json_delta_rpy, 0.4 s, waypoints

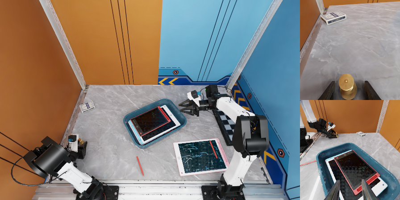R 384 -121 202, 4 97 -24, 100 -5 0, 36. L 261 459 12, 90 -10 -41, -12 -99 -1, 48. Camera -126 54 875, 64 0 -77, 0 -100 0

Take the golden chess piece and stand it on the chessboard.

{"left": {"position": {"x": -1.3, "y": 2.6, "z": -8.7}, "rotation": {"roll": -0.6, "pitch": 2.7, "yaw": 2.0}, "grip": 0.40}}
